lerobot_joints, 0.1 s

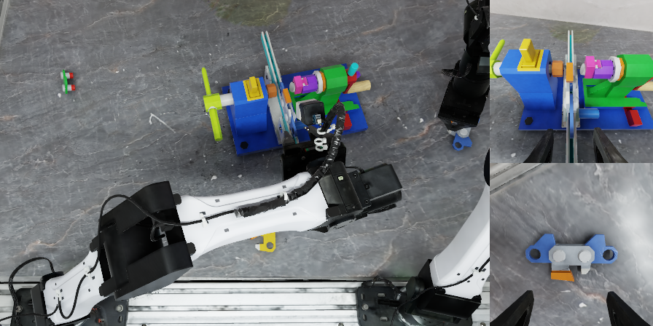R joints -12 120 92 -65 15 103, 369 -429 56, -10 -23 -97, -91 42 0, 73. L joints -72 131 107 -58 -59 -79, 285 -98 129, 84 17 -51, 21 -98 1, 40. Camera 3 6 815, 32 -1 -95, -1 -100 1
{"right_j1.pos": -12.1, "right_j2.pos": 120.0, "right_j3.pos": 92.3, "right_j4.pos": -64.6, "right_j5.pos": 14.6, "right_j6.pos": 102.8, "right_grip.pos": 77, "left_j1.pos": -72.0, "left_j2.pos": 130.5, "left_j3.pos": 107.1, "left_j4.pos": -57.6, "left_j5.pos": -59.5, "left_j6.pos": -79.0, "left_grip.pos": 43}

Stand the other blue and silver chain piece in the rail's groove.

{"right_j1.pos": -12.7, "right_j2.pos": 120.9, "right_j3.pos": 89.1, "right_j4.pos": -60.4, "right_j5.pos": 14.5, "right_j6.pos": 102.1, "right_grip.pos": 77, "left_j1.pos": -72.0, "left_j2.pos": 130.5, "left_j3.pos": 107.1, "left_j4.pos": -57.6, "left_j5.pos": -59.5, "left_j6.pos": -79.0, "left_grip.pos": 43}
